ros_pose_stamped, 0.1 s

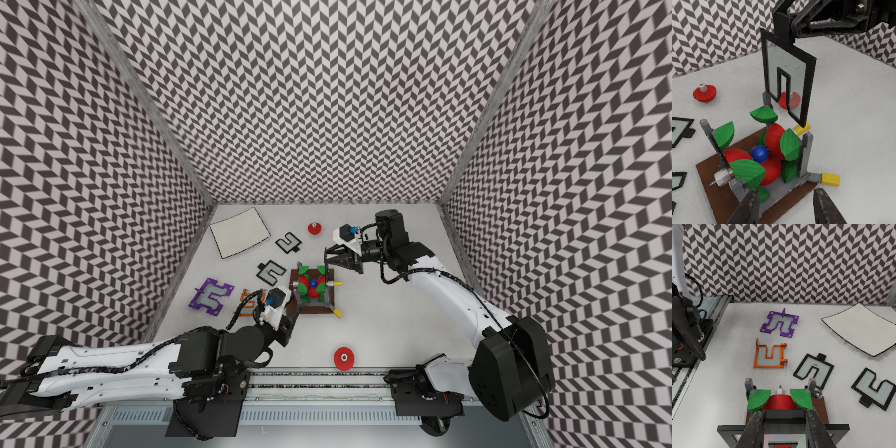R 273 -32 270, 1 97 -26, 100 -1 2, 23. L 162 56 222, 77 -54 -34, -57 -82 0, 31. Camera -45 -55 799, 63 1 -77, 0 -100 -1
right_pose: {position: {x: 0.2731, y: -0.0323, z: 0.2704}, orientation: {x: -0.557, y: -0.564, z: -0.439, w: 0.423}}
right_gripper: {position: 0.0234}
left_pose: {position: {x: 0.1620, y: 0.0559, z: 0.2223}, orientation: {x: 0.780, y: -0.245, z: 0.549, w: 0.174}}
left_gripper: {position: 0.0310}

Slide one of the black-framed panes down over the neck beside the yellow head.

right_pose: {position: {x: 0.2707, y: -0.0303, z: 0.2685}, orientation: {x: -0.564, y: -0.569, z: -0.431, w: 0.416}}
right_gripper: {position: 0.0093}
left_pose: {position: {x: 0.1621, y: 0.0559, z: 0.2224}, orientation: {x: 0.780, y: -0.245, z: 0.549, w: 0.174}}
left_gripper: {position: 0.0314}
